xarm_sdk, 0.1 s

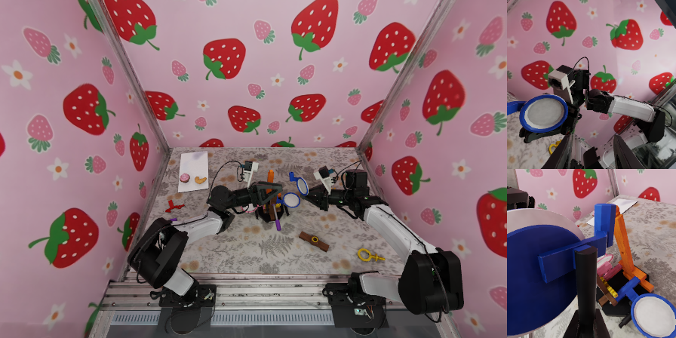R 296 -131 218, 29 91 -31, 83 -40 -39, 11. L 261 -18 318, 9 -96 27, -72 13 69, 39. Camera -118 62 886, 63 0 -78, -1 -100 -1
right.set_servo_cartesian([296.5, -131.3, 218.0, -129.0, -60.2, 17.6])
right.set_gripper_position(99)
left.set_servo_cartesian([260.6, -17.8, 318.3, 68.3, -42.4, 20.5])
left.set_gripper_position(351)

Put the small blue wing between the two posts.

right.set_servo_cartesian([267.2, -115.1, 247.6, -109.6, -59.0, 1.7])
right.set_gripper_position(0)
left.set_servo_cartesian([264.3, -17.6, 319.2, 67.5, -42.1, 22.5])
left.set_gripper_position(343)
